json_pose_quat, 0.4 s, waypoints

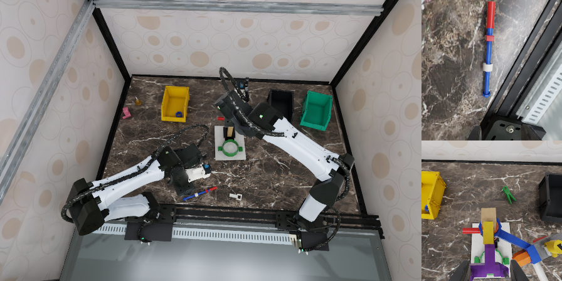R 321 -17 302, 73 5 -69, 5 -100 -2, 36. L 80 153 119, -12 -18 -98, -87 -46 19, 37. Camera -156 48 978, 46 3 -89, 5 -100 0
{"right": {"position": [0.321, -0.017, 0.302], "rotation": [0.018, -0.918, -0.021, -0.395], "gripper": 0.036}, "left": {"position": [0.080, 0.153, 0.119], "rotation": [0.109, 0.854, -0.509, -0.004], "gripper": 0.037}}

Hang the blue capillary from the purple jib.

{"right": {"rotation": [0.019, -0.918, -0.021, -0.395]}, "left": {"position": [0.112, 0.076, 0.083], "rotation": [-0.074, 0.830, -0.528, -0.164], "gripper": 0.038}}
